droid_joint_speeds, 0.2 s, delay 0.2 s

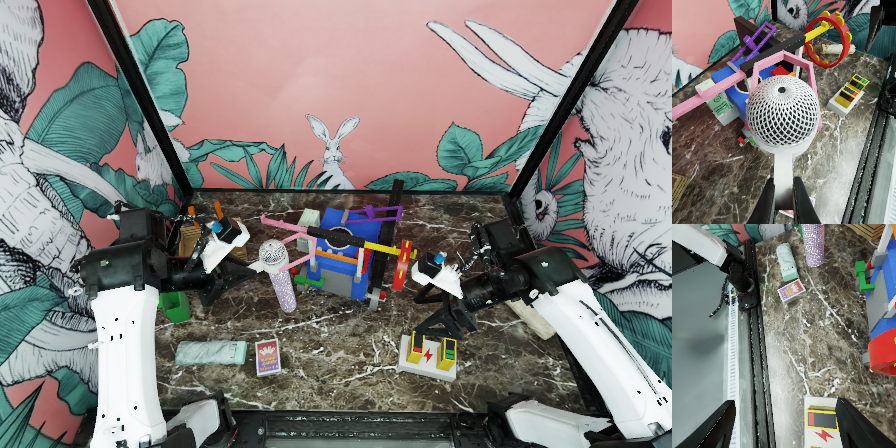R joints 21 67 73 -77 -48 -44, 162 -110 272, -6 77 -64, 94 -16 -29, 71. L joints 11 65 84 -87 53 62, 217 219 334, 41 -72 -56, -86 -51 4, 12. Camera -122 55 888, 63 0 -77, 0 -100 1

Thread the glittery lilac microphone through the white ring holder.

[-0.33, 0.07, -0.03, -0.12, 0.14, -0.20, 0.24, 0.17, 0.22, 0.22, 0.04, 0.00, 0.00, 1.00]
